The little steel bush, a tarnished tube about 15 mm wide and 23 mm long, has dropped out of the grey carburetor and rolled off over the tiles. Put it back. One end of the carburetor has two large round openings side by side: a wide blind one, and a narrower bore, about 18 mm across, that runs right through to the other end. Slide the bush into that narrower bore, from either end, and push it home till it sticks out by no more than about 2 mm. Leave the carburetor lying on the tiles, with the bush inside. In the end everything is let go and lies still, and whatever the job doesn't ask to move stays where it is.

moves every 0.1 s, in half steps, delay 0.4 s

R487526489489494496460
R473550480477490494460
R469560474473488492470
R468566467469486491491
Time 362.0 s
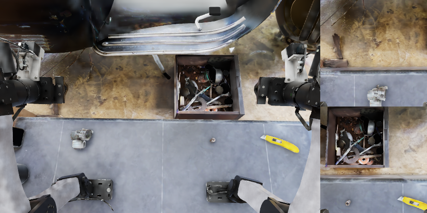C573 R575647304499588547600503498092 L419651307500588547600500499092

R470572461466488489495
R472568460466490489500
R471570457464490489500
R474574456460490487500
R475572457462490488500
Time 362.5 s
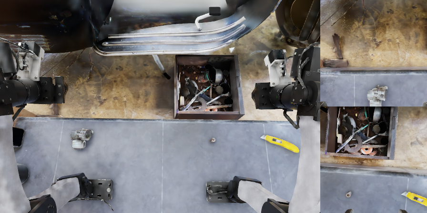C573 R569656302497593536600500507044 L419651307500588547600500499092

R476574455460490487500
R477574453461490485500
R480566456462490486500
R480570456461490485500
R479572458461490485500
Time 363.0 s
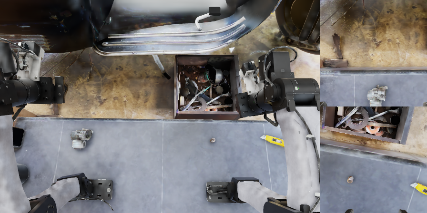C573 R562669297500598518598497518044 L419651307500588547600500499092

R481566459463490484500
R480568461463488484500
R482570463463488484500
R486560467467490486500
R488560468465490485500
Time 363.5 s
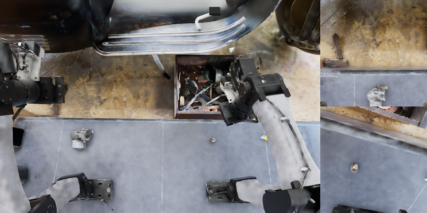C573 R555684292505600496596496528044 L419651307500588547600500499092

R491554471469488486500
R492552469467488486500
R498538471473492488500
R501528473476492489500
R503524474478492490500
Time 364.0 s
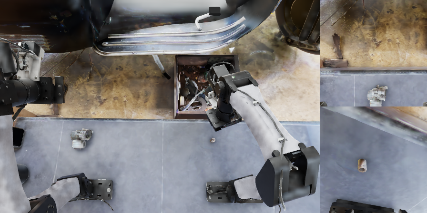C573 R550697287512597477593497538044 L419651307500588547600500499092

R504524472476492489500
R504522472476492489500
R507518470476492489500
R507514470478492490500
R507512470478492490500
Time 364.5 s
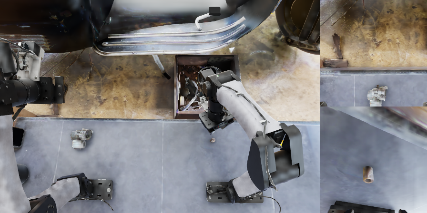C573 R547705286517593468591499542044 L419651307500588547600500499092

R508512473478492490500
R510508474480492491500
R512502474482494491500
R511496476486494493500
R511494476486494493500
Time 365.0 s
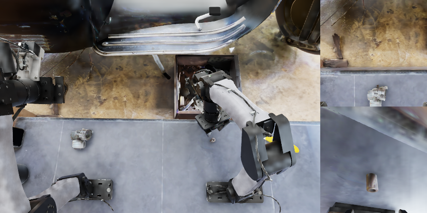C573 R546709285520590462589499545044 L419651307500588547600500499092

R511494476486494493500
R511494476486494493500
R511492476486494493500
R513490477487496495500
R511490481489498496500
R507492486492498497500
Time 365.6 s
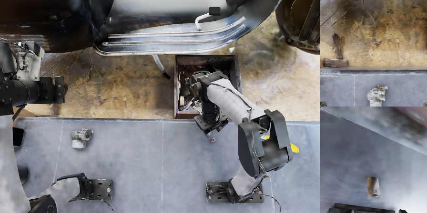C573 R545711285521589460589499546044 L419651307500588547600500499092

R505496491
R501498496
hold
hold
hold
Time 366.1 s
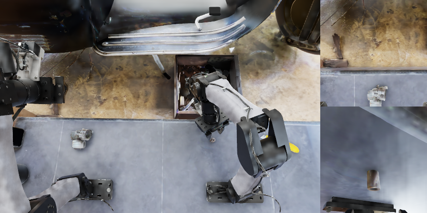C573 R547710282524587456588500548044 L419651307500588547600500499092

hold
R504514495499502504500
R506526489497502508500
R507532488497502509500
R503534499501502513500
R497530509506502513500
R493528512508502512500
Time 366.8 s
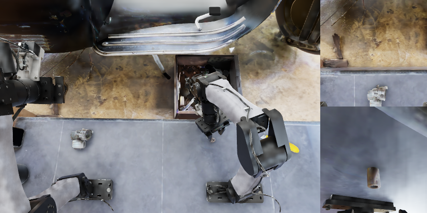C573 R547710281525585454587500549044 L419651307500588547600500499092

R489528513507504509500
R490530511507504509500
R490528511507504509500
R490526511507504509500
R488524515508506507500
